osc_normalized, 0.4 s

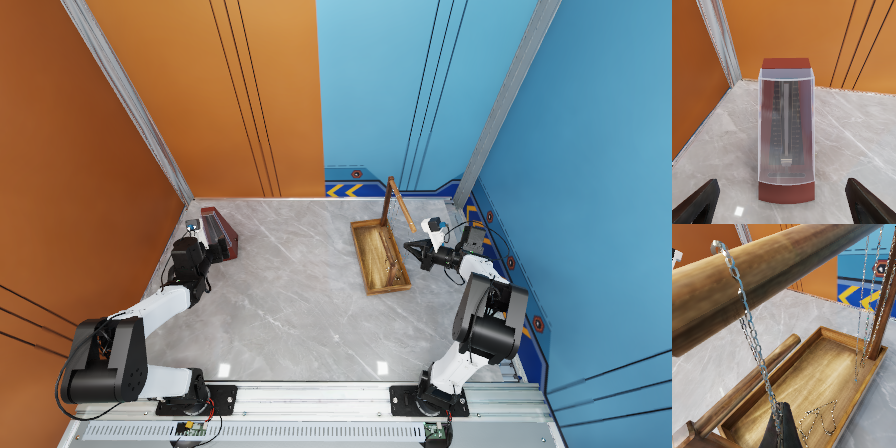R 390 -284 161, 51 82 -24, 79 -56 -24, 1. L 415 346 157, 91 19 -36, 20 -98 -1, 92. Camera -125 -70 881, 64 1 -77, 0 -100 -1

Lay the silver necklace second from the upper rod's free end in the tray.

[-0.197, -0.040, 0.022, -0.005, 0.005, 0.010, 1.00, 0.000, 0.000, 0.000, 0.000, 0.000, 0.000, -1.00]
